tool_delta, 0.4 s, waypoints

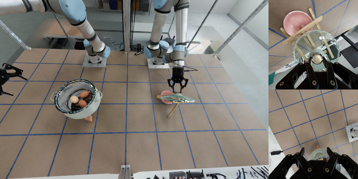R -568 445 254, 3 99 10, 31 -10 95, 88. L 352 585 335, 2 55 -83, 88 -41 -25, 47. Camera 807, 5 86 50, 100 -6 0

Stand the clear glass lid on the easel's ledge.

R500500500500500500500 L505498505500500500466
